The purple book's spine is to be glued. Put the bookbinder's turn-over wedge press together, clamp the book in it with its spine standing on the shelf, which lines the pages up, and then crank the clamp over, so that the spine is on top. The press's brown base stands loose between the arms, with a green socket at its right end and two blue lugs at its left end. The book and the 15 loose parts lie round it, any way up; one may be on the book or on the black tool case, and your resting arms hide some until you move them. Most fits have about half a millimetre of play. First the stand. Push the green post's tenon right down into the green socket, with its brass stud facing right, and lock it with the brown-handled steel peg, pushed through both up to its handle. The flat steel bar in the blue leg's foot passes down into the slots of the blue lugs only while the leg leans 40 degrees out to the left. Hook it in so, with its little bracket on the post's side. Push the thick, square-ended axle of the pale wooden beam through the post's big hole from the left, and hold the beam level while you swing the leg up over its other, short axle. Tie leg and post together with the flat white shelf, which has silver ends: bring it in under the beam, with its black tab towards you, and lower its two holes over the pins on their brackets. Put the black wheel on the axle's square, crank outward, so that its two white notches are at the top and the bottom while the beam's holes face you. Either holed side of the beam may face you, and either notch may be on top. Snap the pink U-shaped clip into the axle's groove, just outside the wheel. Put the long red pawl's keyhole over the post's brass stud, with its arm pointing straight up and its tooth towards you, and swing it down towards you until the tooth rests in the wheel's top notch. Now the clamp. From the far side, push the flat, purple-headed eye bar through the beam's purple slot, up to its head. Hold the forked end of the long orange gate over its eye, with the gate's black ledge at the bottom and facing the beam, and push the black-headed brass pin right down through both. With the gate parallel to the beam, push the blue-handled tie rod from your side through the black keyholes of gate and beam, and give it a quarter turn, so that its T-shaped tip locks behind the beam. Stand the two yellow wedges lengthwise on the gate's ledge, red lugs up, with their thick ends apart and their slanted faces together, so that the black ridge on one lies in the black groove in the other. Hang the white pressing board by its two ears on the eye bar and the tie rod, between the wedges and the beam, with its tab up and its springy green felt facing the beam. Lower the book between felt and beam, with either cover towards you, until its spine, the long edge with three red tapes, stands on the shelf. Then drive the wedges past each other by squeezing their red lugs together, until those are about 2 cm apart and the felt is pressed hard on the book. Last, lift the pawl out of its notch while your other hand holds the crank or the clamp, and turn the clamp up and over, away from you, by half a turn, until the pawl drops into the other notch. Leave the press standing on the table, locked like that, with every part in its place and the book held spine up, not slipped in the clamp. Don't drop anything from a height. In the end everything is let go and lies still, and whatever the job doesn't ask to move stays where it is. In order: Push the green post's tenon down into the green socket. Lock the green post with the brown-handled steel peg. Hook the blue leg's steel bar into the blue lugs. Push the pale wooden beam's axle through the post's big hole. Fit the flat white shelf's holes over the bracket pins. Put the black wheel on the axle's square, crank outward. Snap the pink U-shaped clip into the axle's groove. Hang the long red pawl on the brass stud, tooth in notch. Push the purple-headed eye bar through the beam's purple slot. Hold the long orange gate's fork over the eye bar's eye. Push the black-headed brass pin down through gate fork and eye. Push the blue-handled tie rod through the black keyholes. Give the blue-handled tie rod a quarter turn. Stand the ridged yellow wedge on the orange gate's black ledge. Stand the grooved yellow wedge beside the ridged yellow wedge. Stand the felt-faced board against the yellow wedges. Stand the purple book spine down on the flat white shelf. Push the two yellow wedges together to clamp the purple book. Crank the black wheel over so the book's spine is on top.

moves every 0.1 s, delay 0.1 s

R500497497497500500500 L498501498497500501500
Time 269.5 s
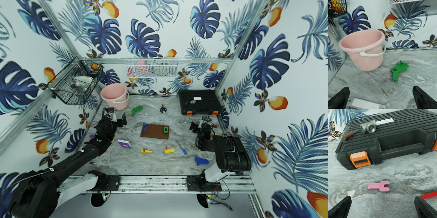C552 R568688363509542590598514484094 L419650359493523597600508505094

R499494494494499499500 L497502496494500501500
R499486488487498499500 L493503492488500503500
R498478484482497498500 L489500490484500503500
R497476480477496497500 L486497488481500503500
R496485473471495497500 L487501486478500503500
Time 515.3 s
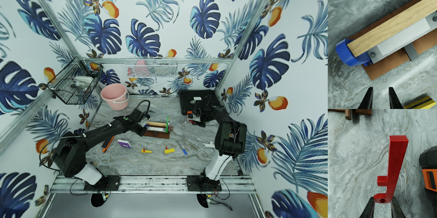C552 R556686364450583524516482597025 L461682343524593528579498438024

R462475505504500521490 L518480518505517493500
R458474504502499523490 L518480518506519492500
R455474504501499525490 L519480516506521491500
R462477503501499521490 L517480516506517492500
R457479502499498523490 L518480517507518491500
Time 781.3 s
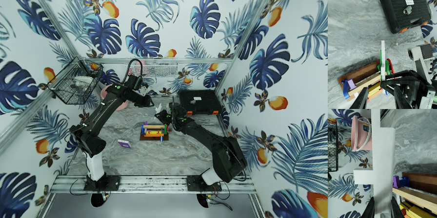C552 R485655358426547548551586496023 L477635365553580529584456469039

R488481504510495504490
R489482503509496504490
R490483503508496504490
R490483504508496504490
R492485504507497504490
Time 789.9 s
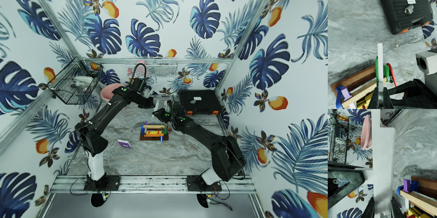C552 R482650359422539548547588505023 L481642368554579528584454469007

hold
R500500500500500499507
hold
hold
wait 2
R499498500501500500515
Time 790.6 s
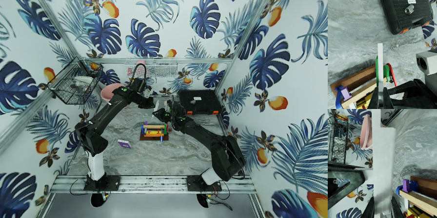C552 R482651359422540548548588505023 L481642368554579528583454470007

R499498500500500500515
R499498500500500501510
R499498500 L499498500
L499498500
L499498500
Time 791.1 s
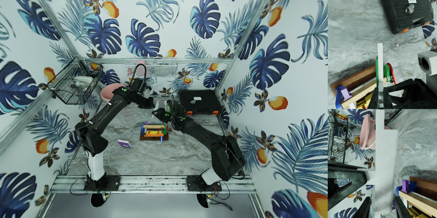C552 R482651359422540548549587507037 L481642367554580528584454470007

R501498499499500502514 L499498500
R503498498499501502514 L499498500
R507496496499501502507 L499498500
R512495494 L499498500
R512495494 L499498500
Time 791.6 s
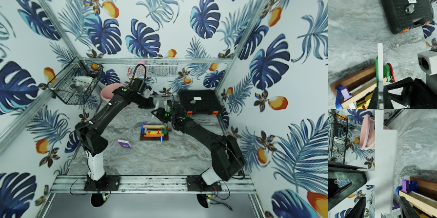C552 R482651359422540548548587506050 L481643367554580528584454470007

R513493491 L499498500
R513493491 L500497500
R514495489 L500498500
R514496489 L499498500
R514497489 L500498500
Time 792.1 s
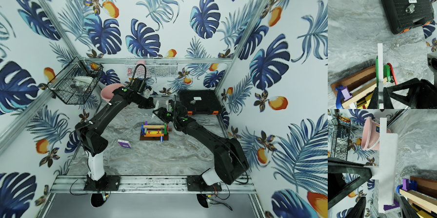C552 R486648358422539549547588506050 L481643368554580528584454470007

R513497489 L500498500
R512499489 L500497500
R509500490 L500498500
R507501492 L500498500
R506501493 L500498500
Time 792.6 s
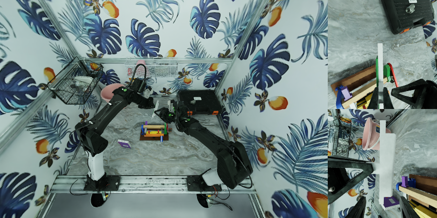C552 R488647356422539549547588505050 L481643368553580528584454470007

R506501493 L500498500
R506501494 L500498500
R505500495
R502499497
hold
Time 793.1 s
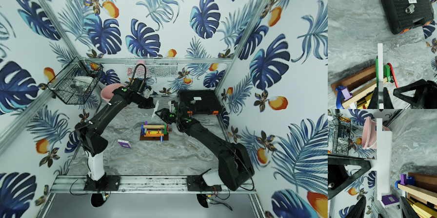C552 R489647355422539548547588505050 L481642368554580528584454470007

hold
hold
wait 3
R506501496 L500500498502502501493
R512501493 L500500496503505503493
R524502486 L499503493504509506493
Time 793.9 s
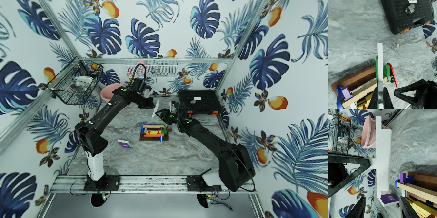C552 R491648354422540548547588505050 L481642367554579529584455468007

R531501481 L500507489505513508493
R529501481 L500509489505513508493
R528504479 L500509488505515509493
R528509477 L499511487505516510493
R526512478498497499500 L499513487504515510493
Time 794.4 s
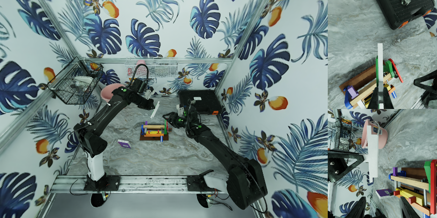C552 R504648346423538550547588505050 L481642364551582526581465452007

R523518477499497499500 L499513487504515510493
R519523477499497499500 L499513486505516510493
R517527477499497500500 L498513487504515510493
R517527479 L498513486504516510493
R517525480 L498514486504516510493
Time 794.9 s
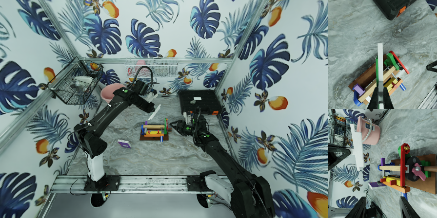C552 R514658337423541549548588502050 L481644360547585523573477436007

R516523482502497501500 L498514486503515510493
R508512489503497501500 L498515484503518511493
R501501496504497501500 L498515483504520512493
R497494501504497501500 L497516482505522513493
R497494502504498501500 L497517481505523513493
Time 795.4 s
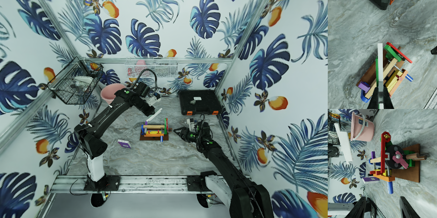C552 R519664332422541548548588503050 L481646356542588520559490420007

R497496502503498501500 L496517480504524513493
R498496502 L496517480504525513493
R498498501 L496517480504525513493
L496518480503525513493
L496518480503525513493
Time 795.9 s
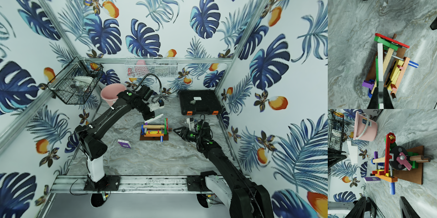C552 R518663332421539548547588506050 L481649350535592515533503406007

L495517480503525513493
R500502500 L495520482502522512493
R500502500 L495520483501520511493
L495522487500515508493
L496524490499511507493
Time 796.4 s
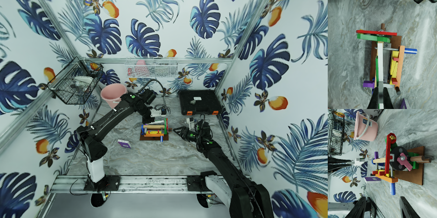C552 R518663332421539548547588506050 L481653345528595512506510401007

L497525494499506504493
L500523498499504502493
L501522499
L502520500
L502519500
